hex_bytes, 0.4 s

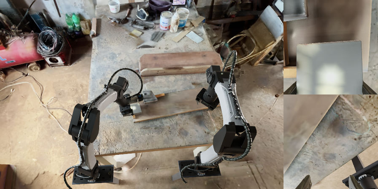R 314 783 382, 0 100 -1, 76 -1 -65, 53. L -78 914 430, 37 93 1, 19 -6 -98, 77. Camera 975, -1 87 50, 100 1 0

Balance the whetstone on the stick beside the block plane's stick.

8008008008008008006AE7C57FE88480C7FD81D9E2
